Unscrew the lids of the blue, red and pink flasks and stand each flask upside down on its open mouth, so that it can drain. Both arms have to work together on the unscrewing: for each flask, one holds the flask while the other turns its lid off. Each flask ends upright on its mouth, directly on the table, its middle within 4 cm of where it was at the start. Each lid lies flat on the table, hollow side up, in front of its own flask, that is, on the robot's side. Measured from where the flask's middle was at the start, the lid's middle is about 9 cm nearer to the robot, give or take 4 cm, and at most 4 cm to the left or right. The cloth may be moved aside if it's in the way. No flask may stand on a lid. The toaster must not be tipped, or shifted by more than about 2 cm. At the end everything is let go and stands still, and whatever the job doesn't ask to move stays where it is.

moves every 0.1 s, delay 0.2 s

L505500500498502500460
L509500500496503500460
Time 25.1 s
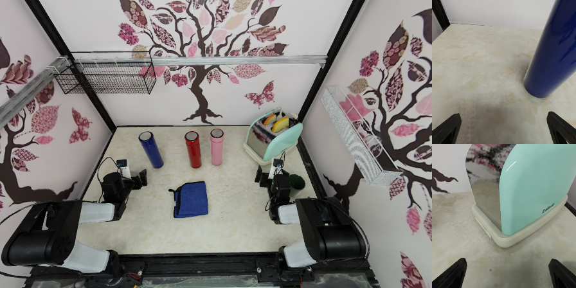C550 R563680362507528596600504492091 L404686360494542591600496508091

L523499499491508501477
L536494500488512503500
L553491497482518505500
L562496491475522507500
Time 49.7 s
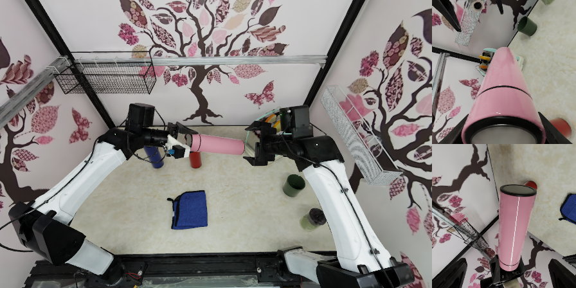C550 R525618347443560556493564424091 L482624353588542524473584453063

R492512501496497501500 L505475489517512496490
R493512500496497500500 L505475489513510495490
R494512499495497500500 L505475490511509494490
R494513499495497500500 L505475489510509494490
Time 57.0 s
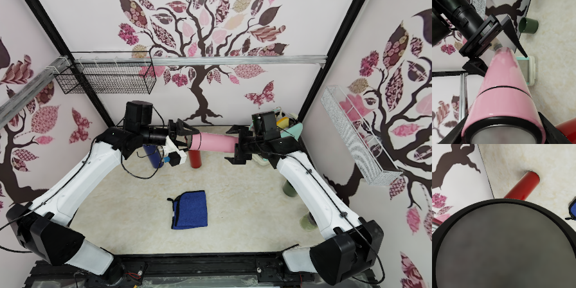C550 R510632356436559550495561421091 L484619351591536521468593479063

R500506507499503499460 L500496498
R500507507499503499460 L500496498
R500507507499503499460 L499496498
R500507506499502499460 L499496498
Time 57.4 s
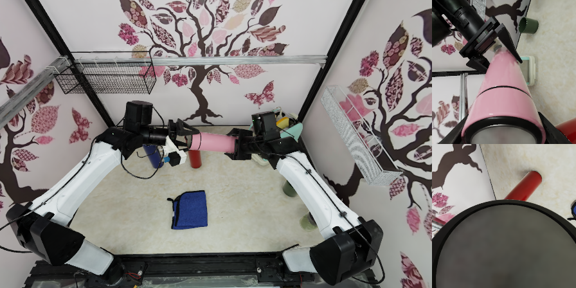C550 R510632357436558550494562422064 L484619351591536521468593480063

R500506506499502499460 L499496498
R499506506 L500496498
R500507506 L499496498
R500507506 L499496498
R500506506 L499496499
R500506506 L499496498499500499490
R500506506 L499497498498499499490
R499506506 L500498498488496497490
R499505506 L500499498479492495490
R499503507500502500490 L499501498461485492490
R499501507 L499502498444479488490
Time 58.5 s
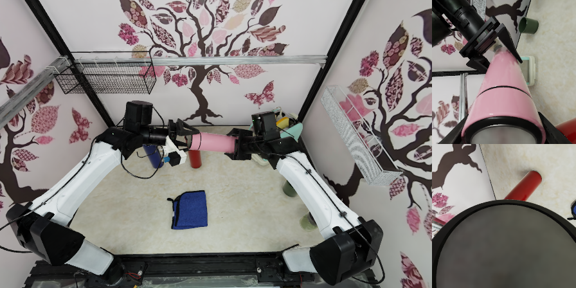C550 R510632357436558550494561421064 L484619351591536521468592479063

R498498508503501500490 L498503498427473484490
R498495509505500500490 L498504498416468482490
R497493510506500500490 L498506498408464480490
R497493510506500500490 L499507498402462479490
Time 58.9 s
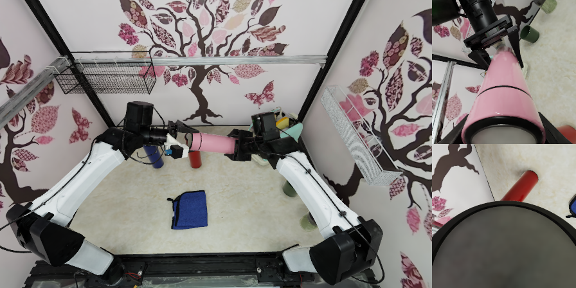C550 R510633356436559549492558419064 L484619350591537521476585452063

R498493509505500500490 L499509497400461479490
R498493508505500501490 L499510497399460479490
R497492507504499501490 L499511497400460480490
R496492506504499502490 L499511497401461480490
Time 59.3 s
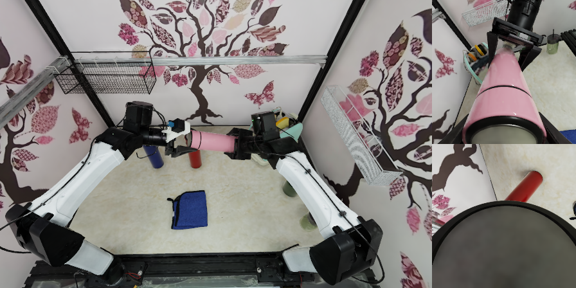C550 R510632358437558551492561421064 L484619350591537521512525404063

R496492505504499502490 L499511498402461481490
R496492505503499502490 L499511499404461481490
R495492504503499502490 L499512500405462482490
R494492503503498503490 L498512500406462482490
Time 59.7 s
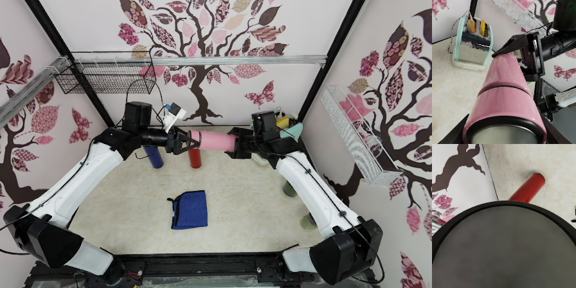C550 R511632359438557553492563422064 L483619349591537521539446426063

R494492503503498502490 L492511500407462483490
R495492503503498502490 L486509500407462484490
R495492503503499502490 L478507499411464485490
R495492504503499502490 L472505497414466486490
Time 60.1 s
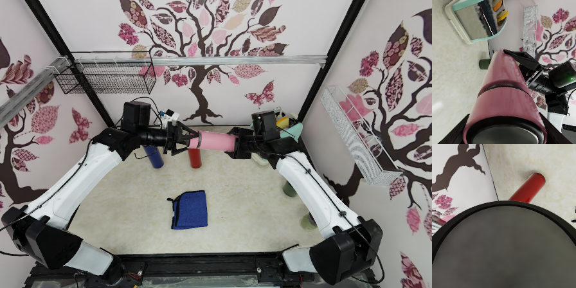C550 R510632358437557553492563422064 L483617349591536520536407503063

R496492504503499503490 L471504496431473490490
R496492504503499503490 L472506496447479494490
R496492504503499502490 L478509495464486497490
R496492504503499502490 L483512495474491500490
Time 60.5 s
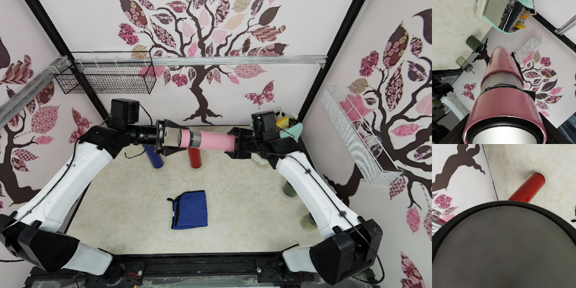C550 R510632358437557553492563422064 L476613348591535521511430570063

R496492504503499503490 L489515496482494501490
R496492504503499502490 L492516498486496502490
R496492504503499502490 L494518500489496503490
R496492504503499502490 L495519502490496504490
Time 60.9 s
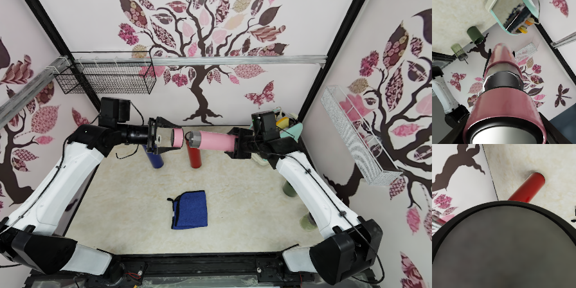C550 R510632358437557553492563422064 L472611346592534520503444583063

R496492504503499502490 L495519503491496504490
R496492504503499502490 L495519503491496504490
R496492504503499502490 L495518503492496504490
R496492503503499502490 L495518503492496504490
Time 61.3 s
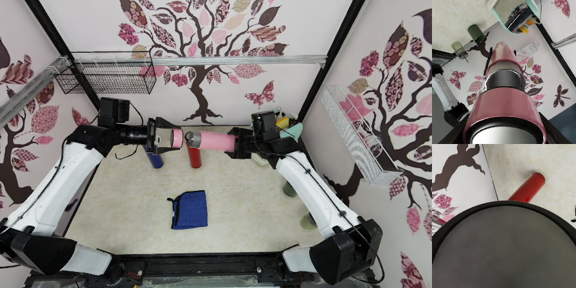C550 R510632358437557553492563422064 L471611346592534520502445584063

R497492502502499502490 L495518503492496504490
R497492501 L495518503492497504490
R498493501 L495518503492497504490
R498493501 L496517503493497504490
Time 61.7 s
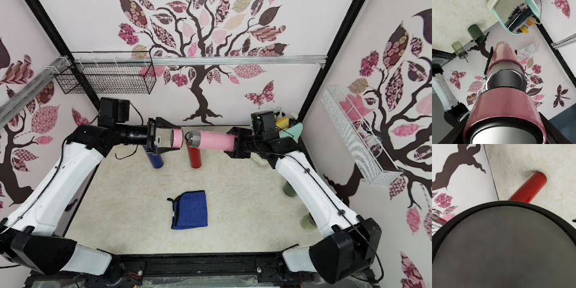C550 R510632359437557553492563423064 L471611345592534520502446584063

R499492501 L497516504494497503490
R499492501 L497515504495497503490
R499492501 L497515504495497503490
R499492501 L497515504495497503490
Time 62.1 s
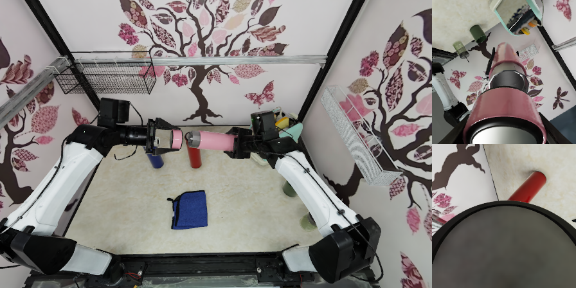C550 R510632359437557552493563423064 L471612345592535519502447585063

R499492501 L497515504495497503490
R499492501 L497515504495497503490
R499493501 L497515504495497503490
R499496501 L497515505495497503490
L497515504495497503490
L498513504496498503490
L498512503496498503490
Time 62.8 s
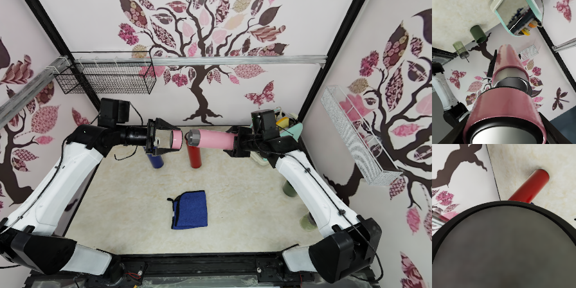C550 R509630359436556553492564423064 L471612345591535520502448586063

L498511503497498503490
L498511504497498503490
L499510504497498503490
L499510504497498502490
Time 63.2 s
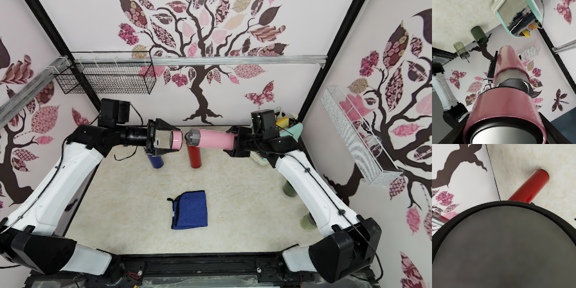C550 R509630359436556553492564423064 L471613345591536520502449586063

L499510504497498502490
L499510504497498502490
L499510504498499502490
L499510504498499502490
L499510504498499502490
L499510504498499502490
L499510504498499502490
L499509503498499502490
R500502500505497498490 L499510504498499502490
R500503500509493496490 L499510504498499502490
R498509502521484489490 L499510504498499502490
R497516503531476482490 L499510503498499502490
R496522508544469474490 L499509503498499502490
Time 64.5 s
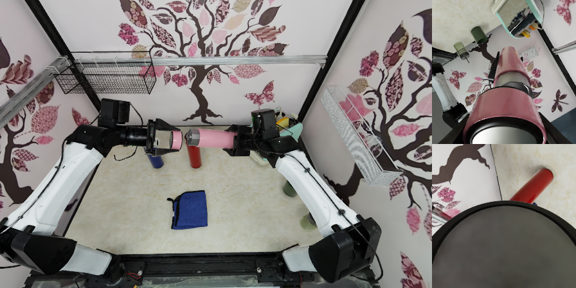C550 R508629360435553554495568427064 L471613345591536520501450586063

R494519513555464470490 L499509503498499502490
R491517522564462467490 L499508503
R491518529568462466490 L499507503
R490520536570463465490 L499507503
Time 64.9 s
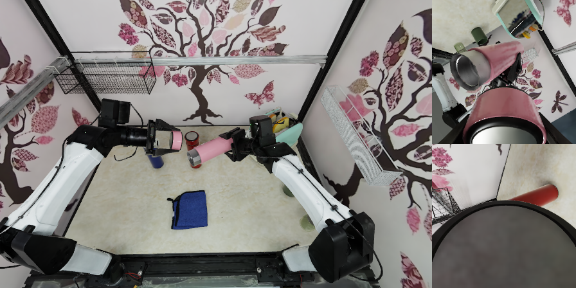C550 R506635361430549552525585453064 L470613345591537520501450587063

R489519539572465465490 L500507503
R489518543573467465490 L502510507504500503490
R488517545574469466490 L504512511509501504490
R490514544568474470490 L510520522525504507490
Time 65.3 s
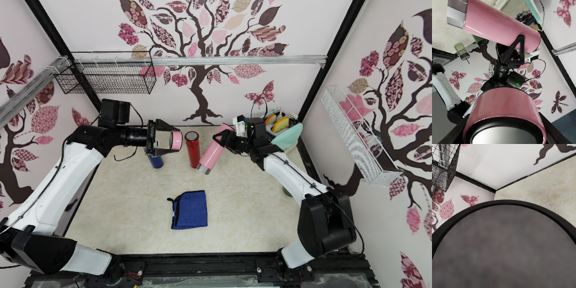C550 R501644373423538551558576531064 L470613345591537520501450587063

R492508541562478475490 L515524532540506510490
R496506530548484482490 L522528541557508513490
R498508521536488487490 L527528547570509516490
R501514511523493492490 L528522548579508518490
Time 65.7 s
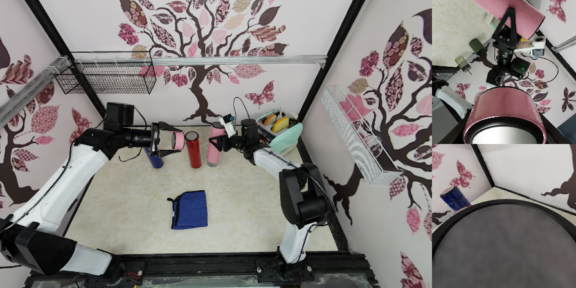C550 R497654387418530549557527578064 L472619350589538525508433574063

R503520506513496495490 L528515547585506519490
R505524502507499498490 L526505540588503519490
R506529500503500498490 L524497534591501519490
R507532498 L520489524591497520490
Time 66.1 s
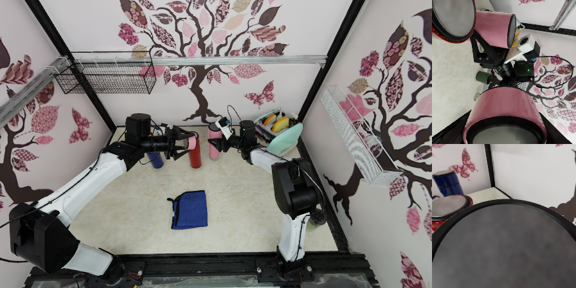C550 R495657391416525549551504586064 L480631360586533539528406517063

R507531497 L517482517592493520490
R507525497 L511476506589489519490
R507521497 L505471498586486517490
R507516498 L499469493573484513490
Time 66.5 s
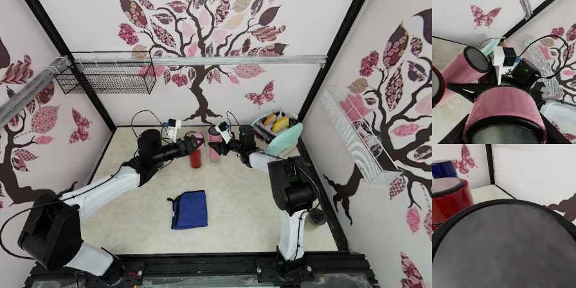C550 R495664391416525549551502586064 L486636364583514554546429448063

R507515497 L495467491562483510490
R507514497 L495469493545486505490
R507514497497501499490 L495475496532489502490
R507515497497501499528 L497484499520493501490
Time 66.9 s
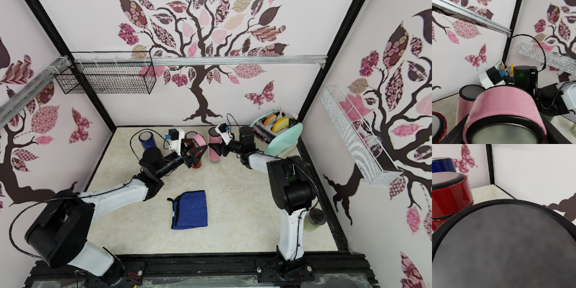C550 R495665391416524549551501586064 L487633361578489562560481422063

R507515497497501499528 L498492500511495500490
R507515497497501499525 L500498501506497500490
R508519496494501498500 L501501501504497500490
R508522496493501497500 L501502501503498500490
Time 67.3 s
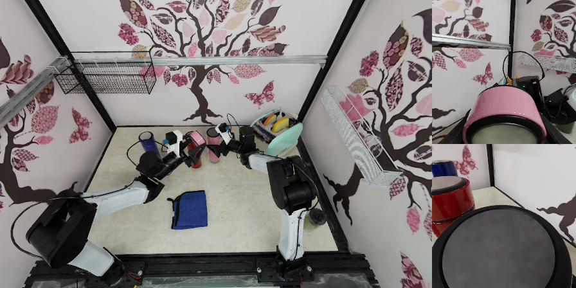C550 R495663391416521549550499586090 L486628360575478563564497423063

R508522496493501497500 L501503501
R507521496493501497500 L502504501
R506521495493501497500 L502504501
R506521495493501497500 L502504501
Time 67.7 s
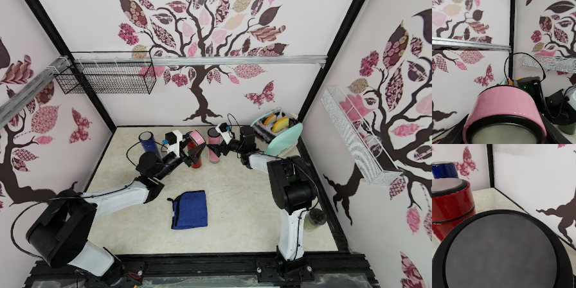C550 R496663391416521549550498587091 L486627360574477563564499423063

R508521495493501497500 L502505501
R509520494493501497500 L502505501
R519515489493501498500 L502505501
R528510485494501498500 L502505501
R538501478495501498500 L502504501
R542486473 L502504501
R533475469494500503500
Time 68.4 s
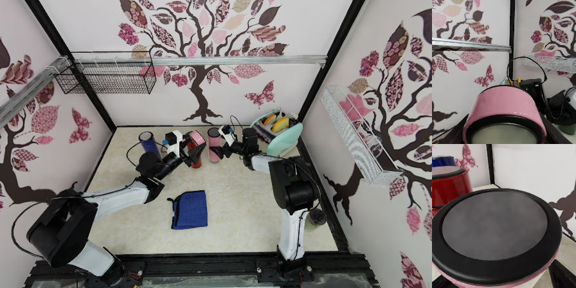C550 R500666390416523549551501586091 L486627360574476563565499424063

R522474467488499507500
R504471463471499516500
R494469459455499523500
R486460450439499530500
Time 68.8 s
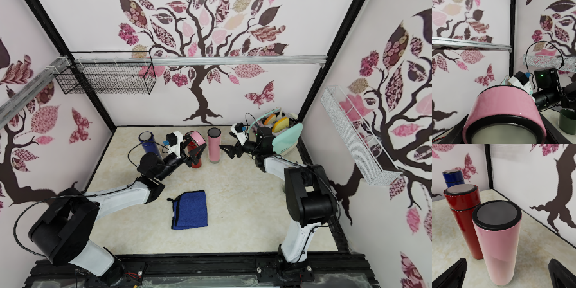C550 R511655384416519550552503585091 L486628360574476563565499424063

R481453443428498534500
R481453440425498532500
R484456441424498530500
R486467453434498523500
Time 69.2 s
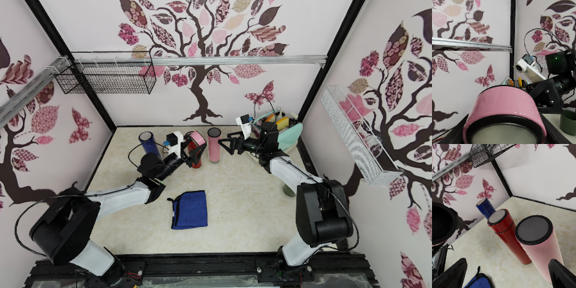C550 R508641373411516542544547576091 L486628360573476563565500424063

R485478462444498517500
R483493479460499510500
R482502490472500504500
R487505496483501501500
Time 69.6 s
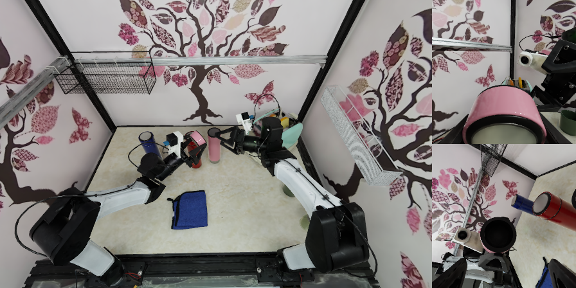C550 R502626358405513529522592533091 L486628360573476564565500424063

R492506501489502500500
R498510504492503499500
R500512505493503498500
R500510504495503498500
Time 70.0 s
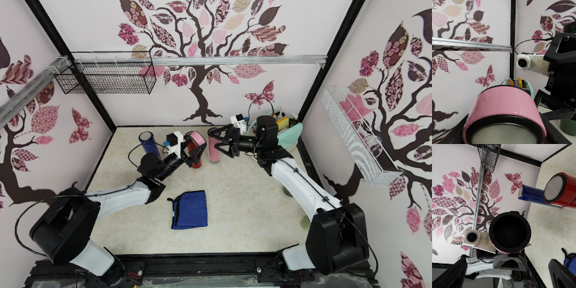C550 R497624355404513524518596520091 L486628360573476564565500424063

R500509504495503498500
R500509504496503498500
R500509503496503498500
R500509503496503498500
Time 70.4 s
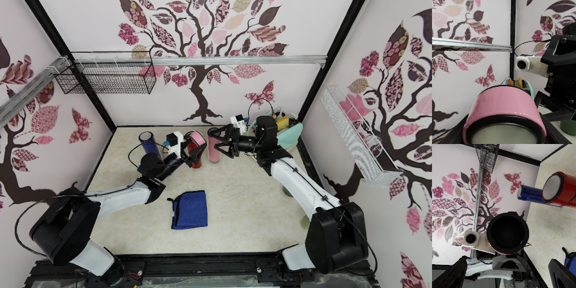C550 R497624355404513524518597518091 L486628360573476564565500424063

R500509503496502498500
R500509503496502498500
R500509503496502498500
R500509503496502498500
R500509503496502498500
R500508503496502498500
R500508503496502498500
R500506501497502498500
R500504501
R500503501
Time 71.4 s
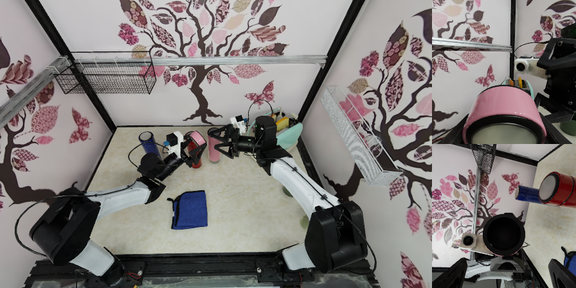C550 R497625356404515525519597516091 L486628360573476564565500424063

R501502500
R501502500
R501503500
R501502500
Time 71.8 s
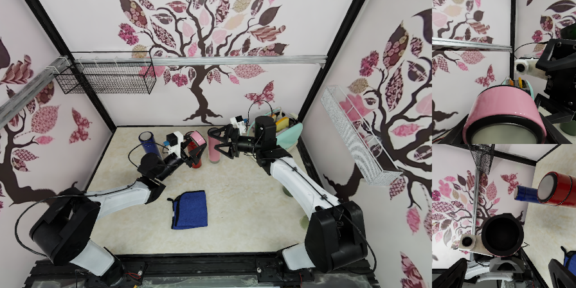C550 R497626356405515526520597515091 L486628360573476564565500424063

R501502500
R500502500
R500502500
R501502500
R501502500
R501502500
R501502500
R501502500
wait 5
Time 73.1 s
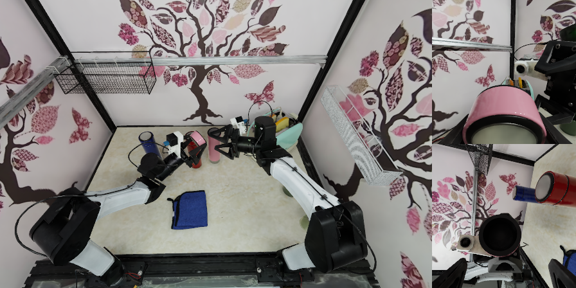C550 R497627356405516526520597513091 L486628360573476564565500424063

hold
R496499501
R492499502
R481500504501501500500
R471500507
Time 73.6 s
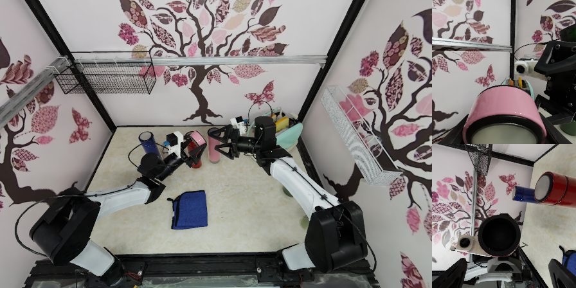C550 R497627356405517526521597514091 L486628360573476564565500424063

R465501510501502500500
R464502513501504501500
R472500512501505501500
R479499511501505502500
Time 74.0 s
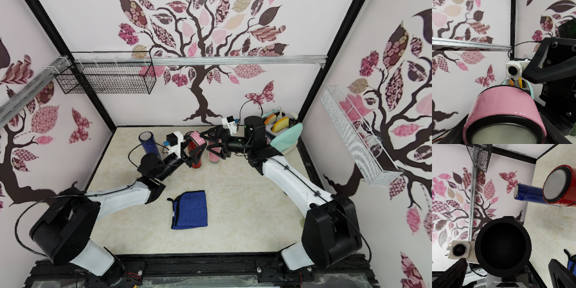C550 R488627356405517525522596515091 L486628360573476564565500424063

R489497510501504502500
R494497509501503502500
R497498507
R497498506
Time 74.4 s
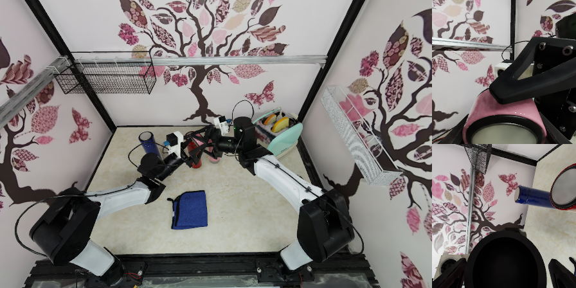C550 R481627357406517528522596516091 L486628360573476564565500424063

R497499505500501502460
R497499504500500501460
R497500503500500501460
R497500503500500501460
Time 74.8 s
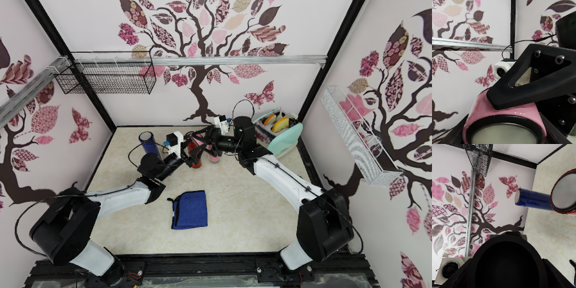C550 R481627358406517529522596516068 L486628360573476564565500424063

R497500503500500501460
R497500503500500501460
R497500503
R497500503
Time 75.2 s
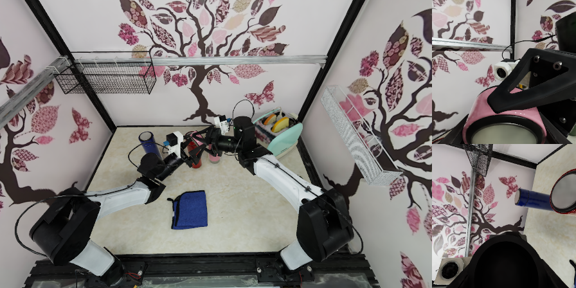C550 R481627358406517529522596516063 L486628360573476564565500424063

R497500503
R498499502
R498498501
R499498501
R499498501
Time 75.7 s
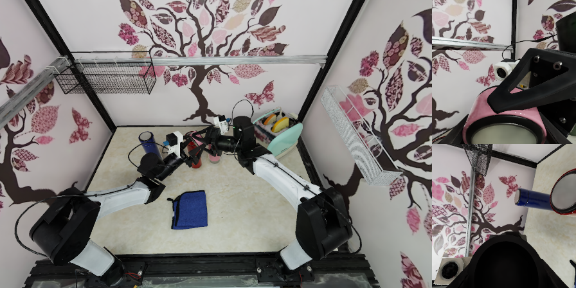C550 R481627358406517529522596516063 L486628361573476564566499425063

R499498501
R499498501
R499498501
R499498500
R499498500
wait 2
L501499499500500499529
L501499499500500500529
L501499499500500500525
R502499500 L497499502
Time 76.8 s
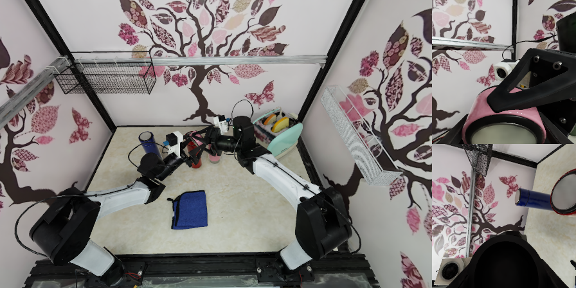C550 R480627359406517529522596515063 L486628360573476564566499425077

R503499500 L495499504
R503500500 L494499504
R503500500 L494499503
R503500500 L493500502
R503500500 L485502495
R503500500 L477505489
R503502500 L468507481
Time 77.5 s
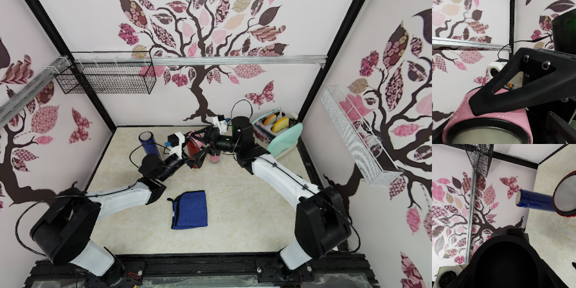C550 R480627359406516529521596516063 L487629359574476563565499424090

R503503501501500499490 L461500478502498498500
R505518504507503494490 L457498485503496499500
R508532507513505489490 L455502493502495500500
R517558507522508480490 L447511505500491503500
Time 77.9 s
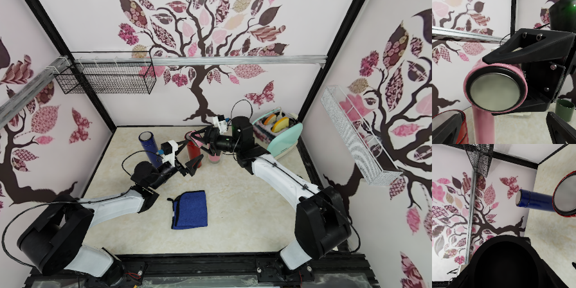C550 R480627359406516529522596516063 L479635354574480565566499425090

R526579507528510472490 L440520511498489505500
R535589502533509464490 L435525511496487507500
R541584498538508460490 L433527509495486508500
R544576499541504455490 L433529502494487508500
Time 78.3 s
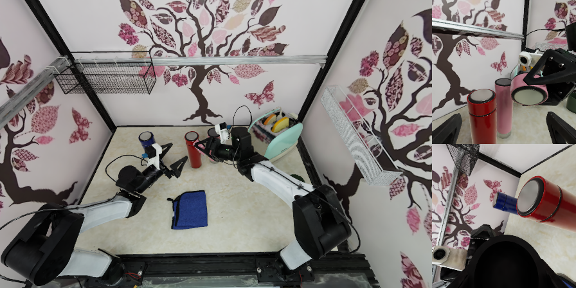C550 R484646360412528539540587530063 L462640356567485573573499432090

R546571502541501452490 L432532499493487508500
R540560510537497453490 L433536493491487507500
R535556516532496455490 L434537489491487506500
R526553517523496464490 L441534483491488505500
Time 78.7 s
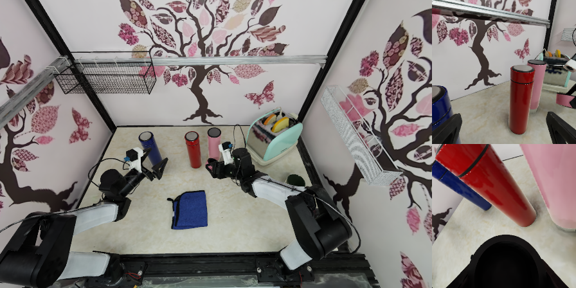C550 R496673359429547553571549551063 L439650358554495584584499446090

R520552513515497472490 L446531481491489504500
R514544506509498482490 L459523485493491503500
R510536503506499489490 L469517491495493502500
R508529499504499494490 L484510504496496502500
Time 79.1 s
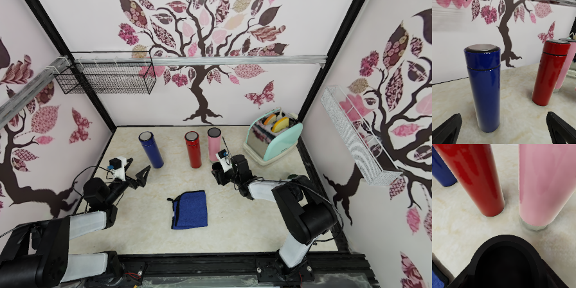C550 R502686363443555561578514561063 L421660355542505591591498458090

R506525497502499497490 L492506514497498502500
R506520495 L497503520
R506517495 L497499522
R506513494 L497498515
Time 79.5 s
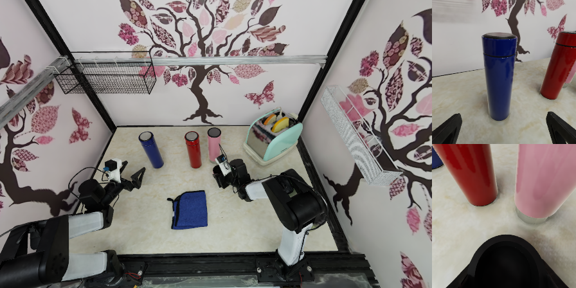C550 R503696365446556563578504563063 L414664355537510592593497463090

R506512494 L496499509
R506511493 L494500504500497501500
R506511493 L495499503
R506512492497500498529 L495499503
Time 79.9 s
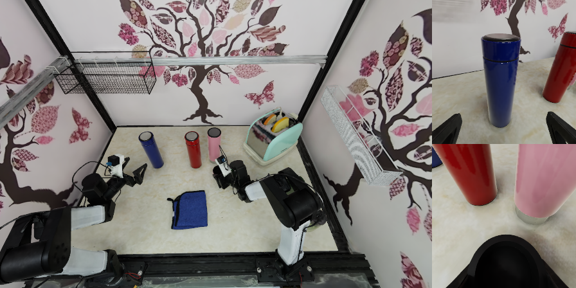C550 R503697365446554564578503563063 L415664359538510592592497462090

R506513492497500498529 L495499503
R506513492497500498525 L495499503
R507514491497500498500 L495499503
R507514491496500498500 L495499503
